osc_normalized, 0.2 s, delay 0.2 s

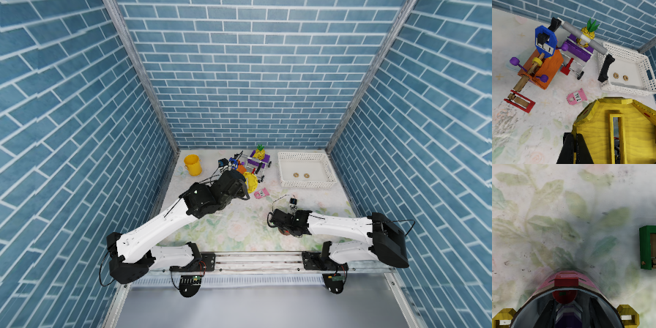R 171 -156 54, 48 -14 -87, -23 -97 2, 33. L 230 102 310, 74 -26 -62, -2 -93 37, 4. Camera -138 74 864, 65 -1 -76, -1 -100 1

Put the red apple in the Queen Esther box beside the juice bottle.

[0.001, -0.008, 0.045, 0.004, 0.006, -0.007, 0.28, 0.000, 0.000, 0.000, 0.000, 0.000, 0.000, 1.00]
